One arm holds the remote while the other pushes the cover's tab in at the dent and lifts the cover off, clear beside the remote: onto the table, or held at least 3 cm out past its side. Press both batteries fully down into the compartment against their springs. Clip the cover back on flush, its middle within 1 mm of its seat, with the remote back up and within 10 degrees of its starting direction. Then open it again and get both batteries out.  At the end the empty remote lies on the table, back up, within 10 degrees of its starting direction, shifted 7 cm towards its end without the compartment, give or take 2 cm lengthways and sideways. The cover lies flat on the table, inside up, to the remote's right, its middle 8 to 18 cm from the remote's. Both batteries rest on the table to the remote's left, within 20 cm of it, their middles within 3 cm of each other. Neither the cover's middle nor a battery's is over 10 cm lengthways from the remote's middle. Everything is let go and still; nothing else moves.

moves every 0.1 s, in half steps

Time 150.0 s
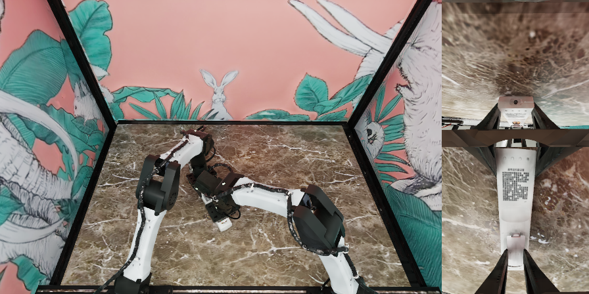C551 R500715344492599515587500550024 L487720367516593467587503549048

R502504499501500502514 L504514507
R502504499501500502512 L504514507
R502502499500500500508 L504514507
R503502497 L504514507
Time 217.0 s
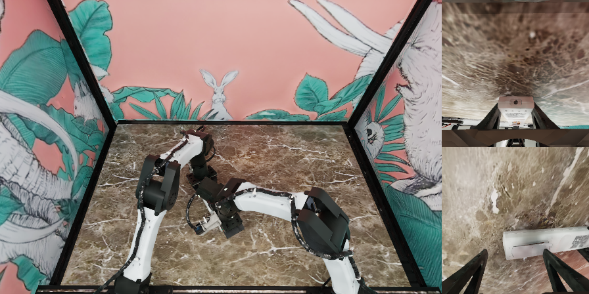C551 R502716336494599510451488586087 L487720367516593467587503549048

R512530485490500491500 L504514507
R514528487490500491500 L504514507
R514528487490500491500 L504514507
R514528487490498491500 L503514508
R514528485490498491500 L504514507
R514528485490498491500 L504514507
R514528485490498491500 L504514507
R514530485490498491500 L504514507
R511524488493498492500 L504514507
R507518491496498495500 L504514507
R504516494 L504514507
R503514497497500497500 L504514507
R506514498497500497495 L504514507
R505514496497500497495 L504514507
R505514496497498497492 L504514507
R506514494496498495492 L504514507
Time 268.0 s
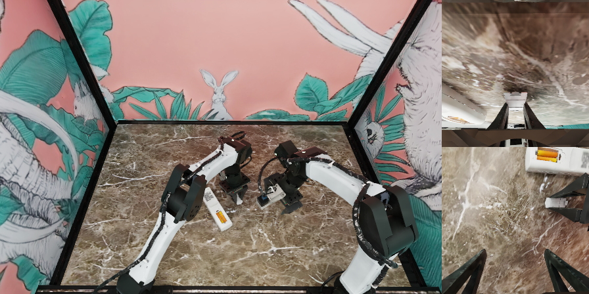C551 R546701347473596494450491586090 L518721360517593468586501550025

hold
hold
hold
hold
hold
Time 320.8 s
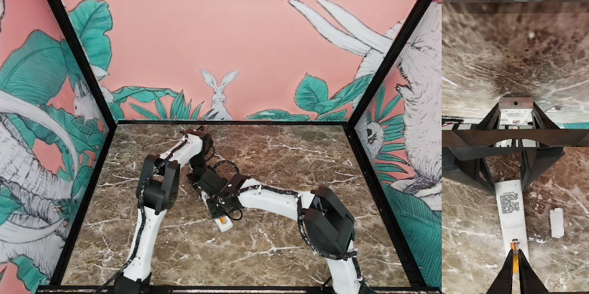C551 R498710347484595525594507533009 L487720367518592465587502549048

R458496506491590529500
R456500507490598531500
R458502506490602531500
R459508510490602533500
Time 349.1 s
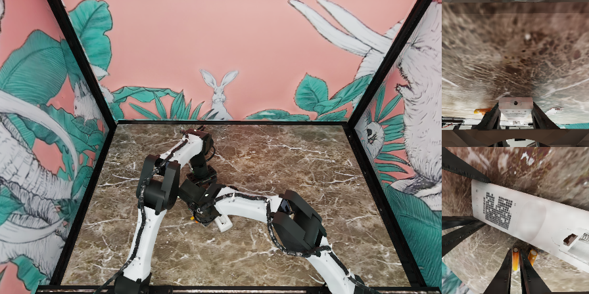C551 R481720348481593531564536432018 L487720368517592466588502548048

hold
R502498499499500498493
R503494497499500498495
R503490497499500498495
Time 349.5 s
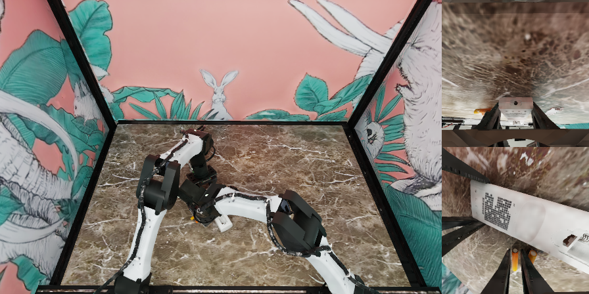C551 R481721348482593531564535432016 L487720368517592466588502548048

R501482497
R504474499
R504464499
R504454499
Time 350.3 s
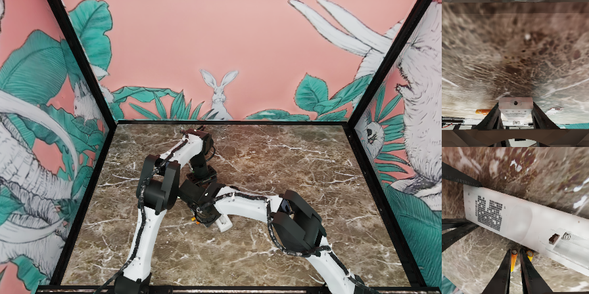C551 R484721347486595529566531431015 L487720368517592466588502548048

R487454506505500509500
R487454506505500509500
R487456506505500509500
R489460506505500509500
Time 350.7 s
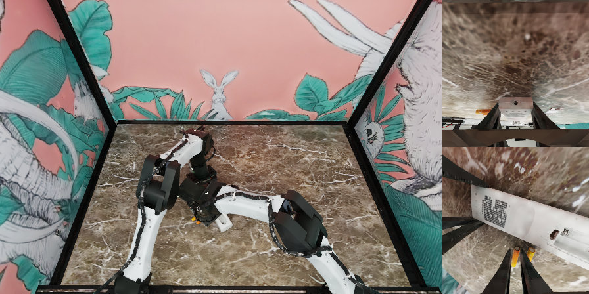C551 R483718347484594530565533431015 L487720368517592466588502548048

R491470505504500507500
R494488502
hold
R499508498
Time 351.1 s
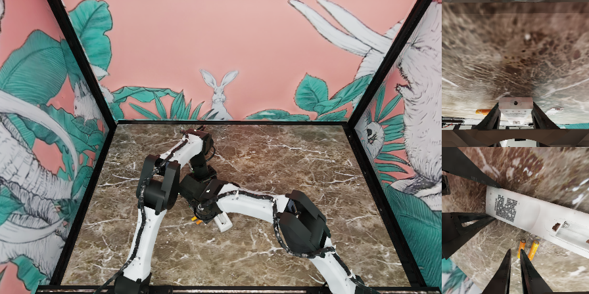C551 R482714348482593532564536432015 L487720368517592466588502548048

R499508498
R499508498
R499508498
R499508498
R499508498
R499508498
R499508498
R499508498
R501508497
R502508499
R504508499
R504508499
R513502495499494496500 L501498497497498499507
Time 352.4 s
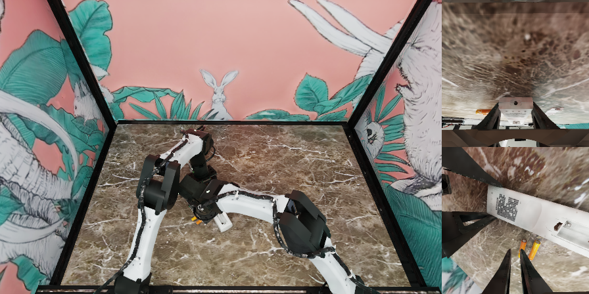C551 R482714348481593532564536432015 L487720368517592466588502548048

R520494491500490494500
R537476485504470486509 L501490497
R549448481507454483509 L501482497
R559418480510432480513 L499480503499496498500
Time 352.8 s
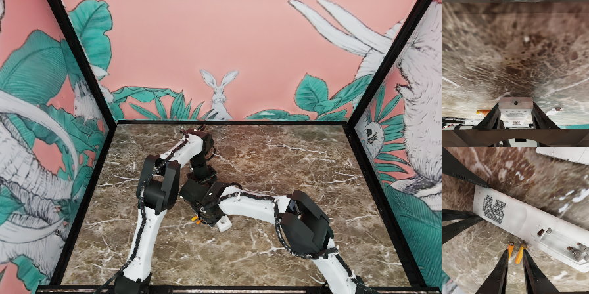C551 R486716346485594530573531438023 L487720368516593466588502547048

R561402481511416477508 L499478504501496497500
R561406481510410473511 L495476516504494499500
R562424477509408470507 L489472529509494501500
R553450475504424473506 L479472550516492503500
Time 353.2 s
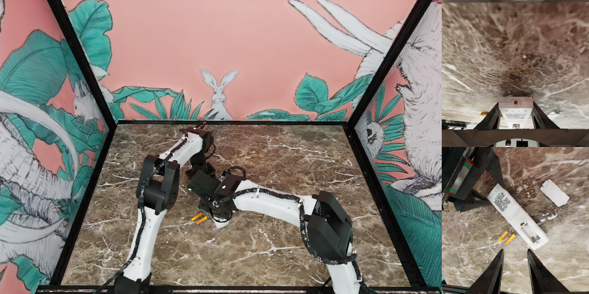C551 R494701344484594531594524477038 L484719372510596473589504546048

R545466476500438477500 L474476560518490504500
R530476481497460486500 L474488553516490503500
R520482485496474493500 L480498545513490502500
R513484489496486499500 L491508524505490496500
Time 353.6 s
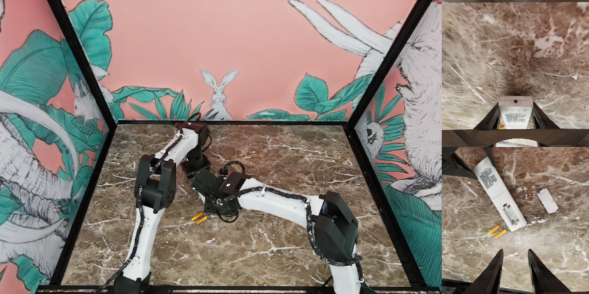C551 R497700342486595528599515496039 L478718382503599486588504548048

R509482490496492501500 L503512514502492493500
R507480491497494503500 L510512503497492491500
R508478493497496503500 L513510495494492489500
R506482494497496503500 L515508488491492486500
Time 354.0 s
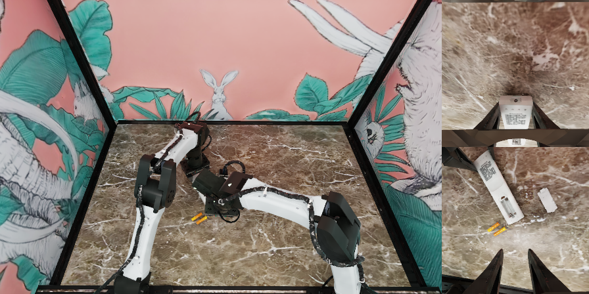C551 R498698341485595527599516499039 L476719385500600490587505548048

R505490496 L516506484489492487500
R501500497 L515504482488492485500
R502504499 L516504478487492486500
R500504500 L517504477486492484500
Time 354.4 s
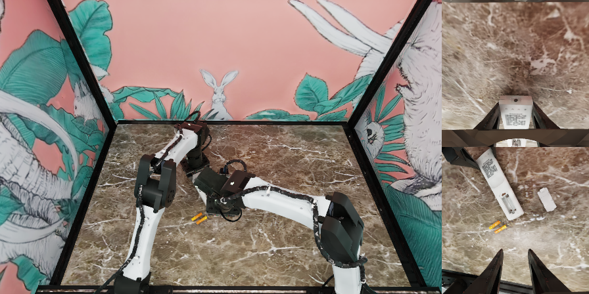C551 R498697341484595526599516500039 L476720386500600492587504549048

R500504500 L517502477487494486500
R498504501 L517502477487494486500
R498504501 L516502478487496486500
R499504503 L517502477487498487500
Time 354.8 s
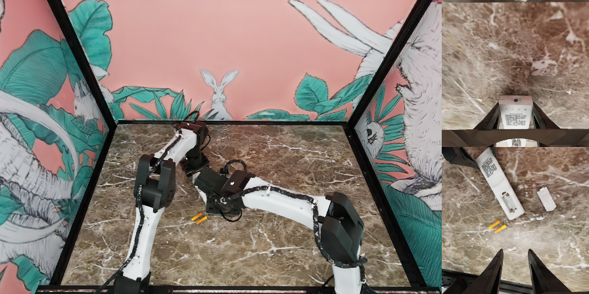C551 R498697341484595526599516500039 L476720386501600491586503551048

R499504503 L517502477488498489500
L517502477488500489500
L517502477488500489500
L516502478489500491500
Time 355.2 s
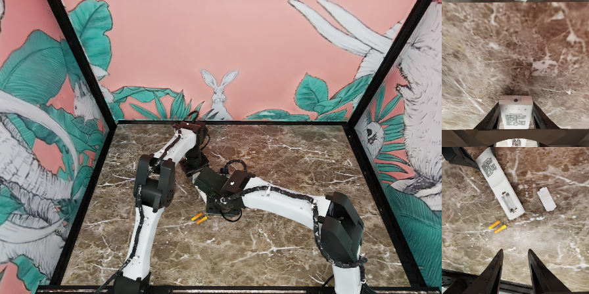C551 R498697341484595526599516500039 L476720386502600491586503551048

L517502477489500491500
L517502477489500491500
L510500486496500495500
L506496492499500498500
L504496494502500499500
L507496489
L511496483
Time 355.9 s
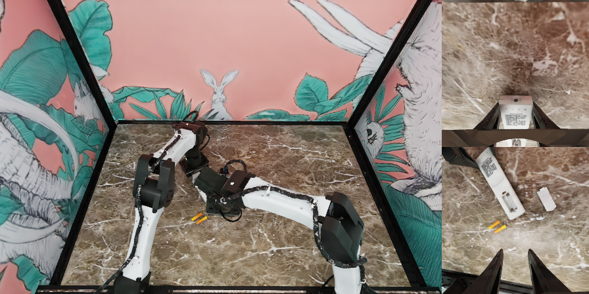C551 R498697341484595526599516500039 L476720386503600492585502552048

L512496481
L514500478
L511502477
L511504477
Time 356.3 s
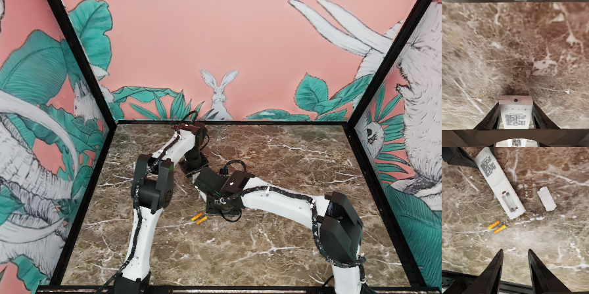C551 R498698341485595526599516500039 L476720386503600494585500553048

L511504477496504499500
L512504479494504500500
L512504479494504500500
L512504479494504500500
L512504479494504500500
L510504480494504500500
L510504480494504500500
L510504480494504500500
L510504480494504500500
L510504480494504500500
L510504480494504500500
L510504480494504500500
L510504480494504500500
L510504480494504500500
L507498485494504500490
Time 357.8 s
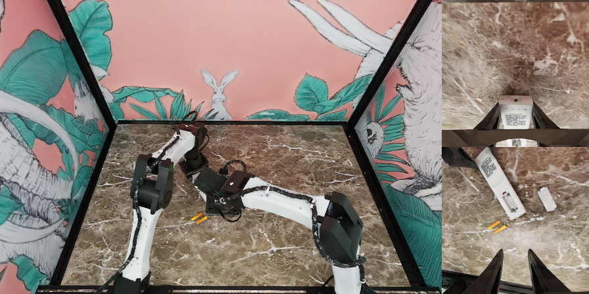C551 R498698341484595526599516500039 L476720386503600494585500553048

L503490490491504499490
L505484490492504501490
L509476489494504500490
L511478490
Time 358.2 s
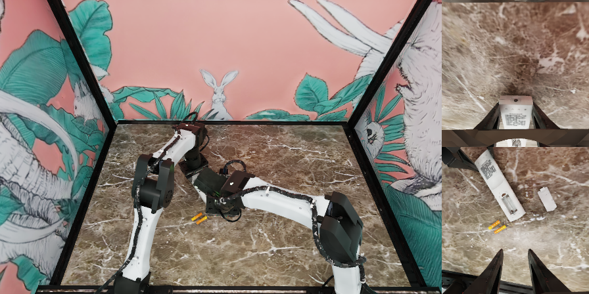C551 R498697341484595526599516500039 L475720384502600490585503553048

L512478492
L513484500503504497490
L512492504505504496490
L510496505505502496490
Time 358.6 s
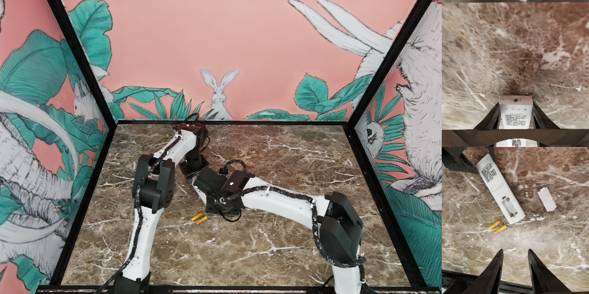C551 R498697341484595526599516500039 L476720383502599489585505553048

L510498505505502496490
L510500505505502496490
L510502505505502496490
L510502505505502496490
L510502505505502496490
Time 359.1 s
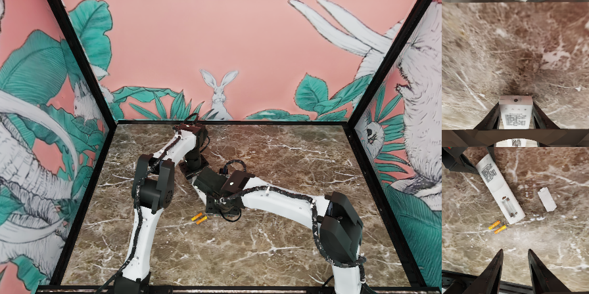C551 R498697341484595526599516500039 L476720383502599489585504553048

L510502505503502497490
L510502505503502497490
L510502505503502497490
L510502505
L510502505
L510502505
L510502505
L510502505503502497490
L510502505
L510502505503502497490
L510502505
L508502506506502498490
L506504504508502499490
L506504504508502499490
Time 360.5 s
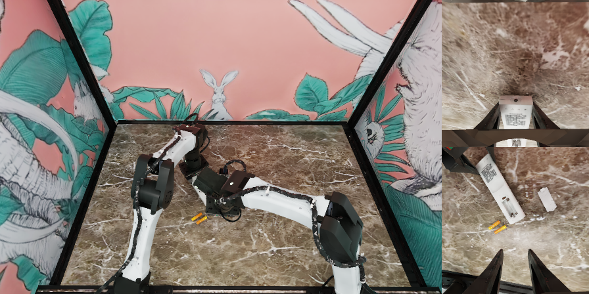C551 R498697341484595526599516500039 L476720383502600491585503553048

L506504504506502498490
L506504504504502499517
L506504504504502499517
L506502504504502499513
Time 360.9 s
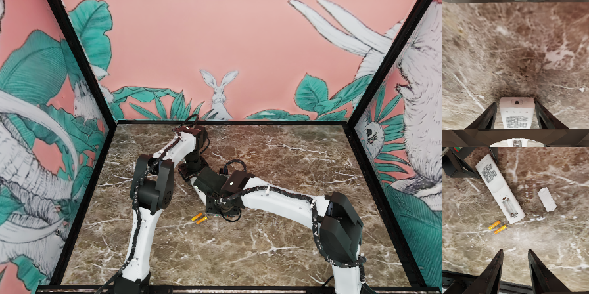C551 R498697341484595526599516500039 L476721383502600491585503553063

L507496508
L507496508
L507496508
L507492508
L506488506
L506476506
L506464506
L507444508
L505424509
L499420503
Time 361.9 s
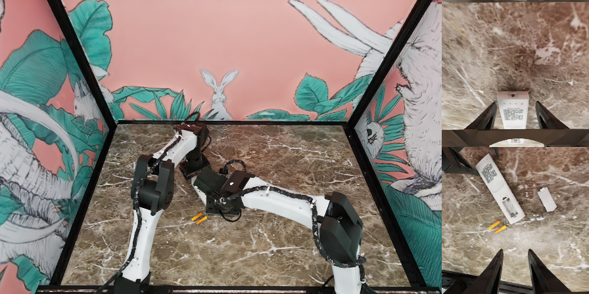C551 R498697341484595526599516500039 L477717384502600493585502552064

L492426490
L486422471
L483402463
L483394463
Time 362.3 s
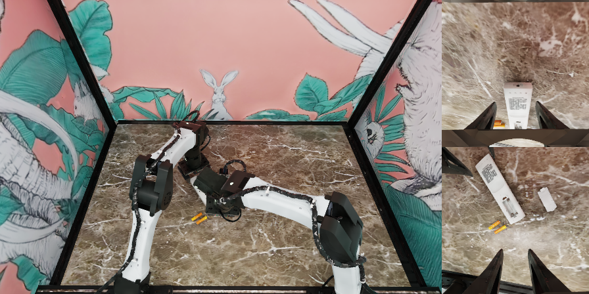C551 R498697341484595526599516500039 L476713380501600490585504552064

L485396469506500498500
L488418479506500498500
L490442484
L492454490
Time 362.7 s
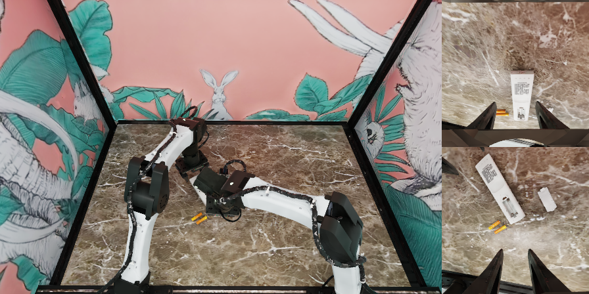C551 R498697341484595526599516500039 L475707378501600491585503552064

L493456492
L494456494
L494456494
L494458496
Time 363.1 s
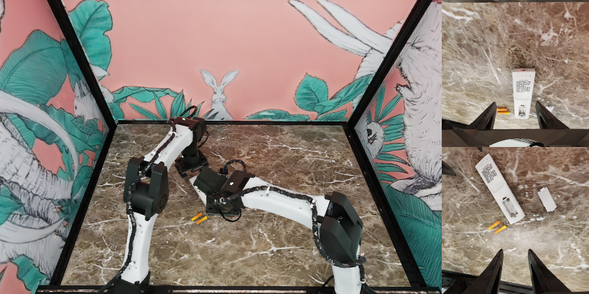C551 R498697341484595526599516500039 L475704377501600491585504552064

L496466499
L499480503
L501494504
L502500506
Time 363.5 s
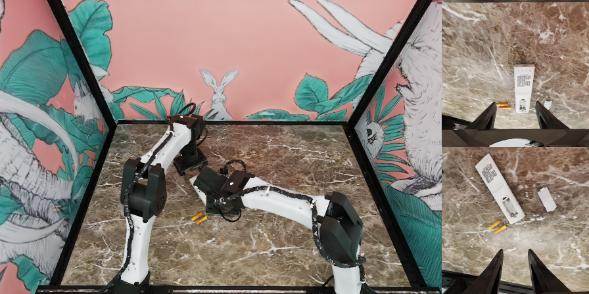C551 R498697341484595526599516500039 L474701376502600492585503552064

L503500508
L503500508
L502502506
L501506502
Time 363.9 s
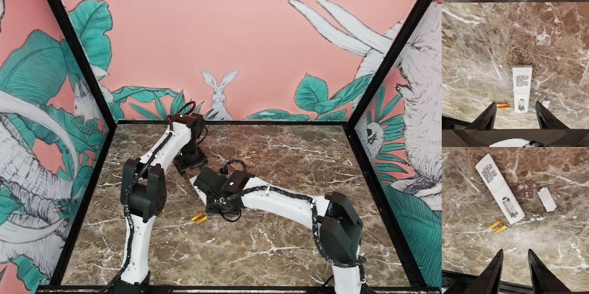C551 R498697341484595526599516500039 L475700377502600493585501552064

L500508500
L500508500
L500508500
L500508500
L500508500
L500508500
L500508500
L500508500
L500508500
L499506498
L499506498
L499506498
L499506498
L499504498
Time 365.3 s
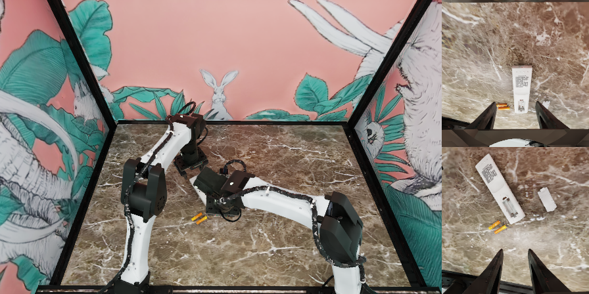C551 R498697341484595526599516500039 L475700377502600493586501552064

done
